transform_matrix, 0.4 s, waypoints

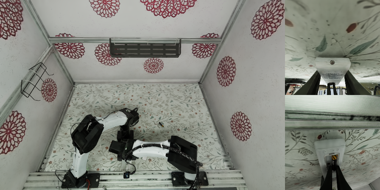R 123 64 34, 14 19 -97, -5 98 19, 9. L 201 65 18, -36 0 -93, 3 -100 -2, 49. Camera -107 -26 915, 62 -2 -78, -2 -100 1
right matrix: -0.989 -0.050 0.143 0.123 -0.022 0.981 0.193 0.064 -0.150 0.187 -0.971 0.034; gripper: 0.009
left matrix: 0.934 0.034 -0.356 0.201 0.038 -0.999 0.003 0.065 -0.356 -0.016 -0.934 0.018; gripper: 0.049

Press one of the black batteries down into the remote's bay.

right matrix: -0.987 -0.050 0.152 0.123 -0.020 0.981 0.194 0.064 -0.159 0.188 -0.969 0.033; gripper: 0.022
left matrix: 0.943 0.037 -0.332 0.206 0.040 -0.999 0.001 0.065 -0.331 -0.014 -0.943 0.016; gripper: 0.035
